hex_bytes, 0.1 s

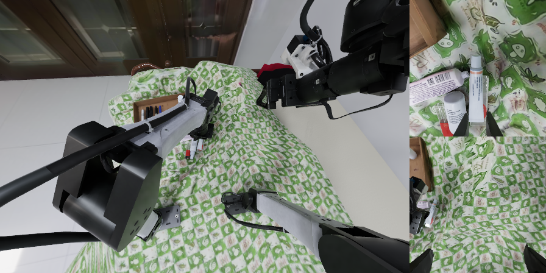R 218 243 226, -8 89 45, 99 1 16, 92. L 18 496 220, 8 99 9, 98 -7 -18, 16. Camera 568, 6 91 40, 100 -7 0

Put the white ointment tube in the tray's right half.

8008008008008008000007FF7FC82B809802804D44
